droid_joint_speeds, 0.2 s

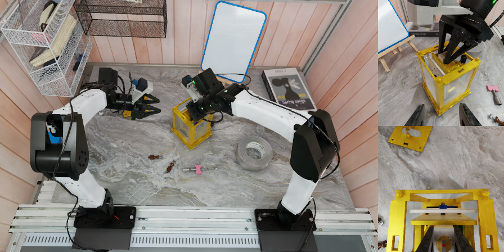R joints 42 104 84 -34 1 1, 358 16 163, 44 38 -81, 65 -76 0, 20. L joints -1 96 65 -33 68 63, 346 144 193, 15 -93 -33, -99 -16 -1, 39. Camera -151 41 839, 54 -2 -84, 1 -100 2

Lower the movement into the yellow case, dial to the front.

[0.00, 0.02, -0.01, 0.02, 0.00, 0.00, 1.00, 0.00, 0.00, 0.00, 0.00, 0.00, 0.00, 0.57]
